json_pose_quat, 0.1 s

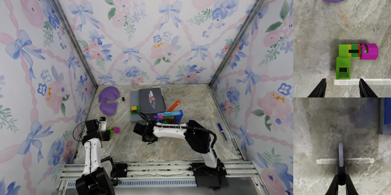R 200 58 27, 21 -2 -98, -2 -100 1, 13. L 215 365 80, 48 -1 -88, -2 -100 0, 52. Camera -116 85 900, 62 -1 -78, -1 -100 0
{"right": {"position": [0.200, 0.058, 0.027], "rotation": [0.008, 0.994, -0.010, 0.108], "gripper": 0.013}, "left": {"position": [0.215, 0.365, 0.080], "rotation": [0.000, 0.968, -0.009, 0.249], "gripper": 0.052}}

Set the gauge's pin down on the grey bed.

{"right": {"position": [0.199, 0.057, 0.018], "rotation": [0.009, 0.994, -0.008, 0.108], "gripper": 0.000}, "left": {"gripper": 0.053}}
